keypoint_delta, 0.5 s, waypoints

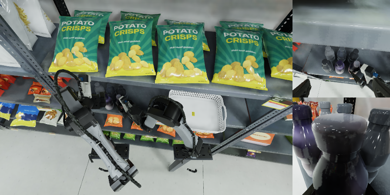R -153 871 464, -67 21 71, 73 -2 69, 57. L -236 606 376, 3 55 84, 100 -2 -2, 93. Camera 928, 0 86 50, 100 0 0

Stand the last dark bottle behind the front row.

R497498499513495511481498483 L500500500500500500500499500
